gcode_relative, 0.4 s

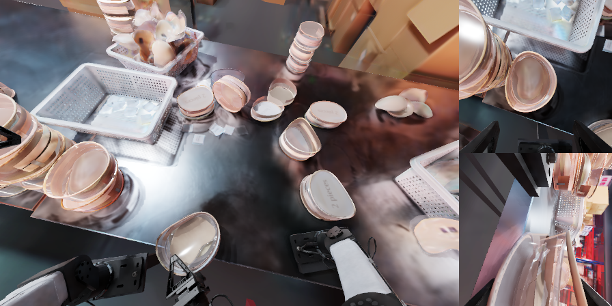R 9 111 34, 85 44 -29, 25 15 96, 74. L 228 357 312, 44 1 -90, 3 -100 0, 74. Camera 59 10 530, 47 -12 -87, -12 -99 7

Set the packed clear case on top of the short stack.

T1 G91 G1 X13.9 Y2.6 Z26.9 A-0.1 B0.1 C3.5 S69.3
T2 G91 G1 X0.0 Y0.0 Z0.0 A0.0 B0.0 C0.0 S73.5
